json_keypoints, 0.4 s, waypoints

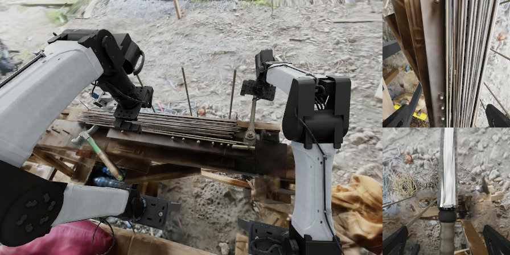R 564 -141 -55, 35 -2 -94, -11 -99 -2, 93. L 257 240 156, -1 -1 -100, 100 1 -1, 94. Camera 54 2 563, 42 18 -89, 20 -97 -10
{"right": {"points": [522.1, -138.3, 57.3, 569.9, -84.5, -54.2, 557.9, -197.3, -56.0]}, "left": {"points": [258.5, 241.6, 275.6, 314.0, 240.8, 154.9, 200.0, 240.0, 156.3]}}

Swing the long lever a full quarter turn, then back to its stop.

{"right": {"points": [492.3, -138.4, 140.2, 540.3, -87.6, 27.1, 527.2, -201.4, 28.4]}, "left": {"points": [258.5, 241.7, 275.5, 314.0, 241.0, 154.9, 200.0, 240.1, 156.3]}}
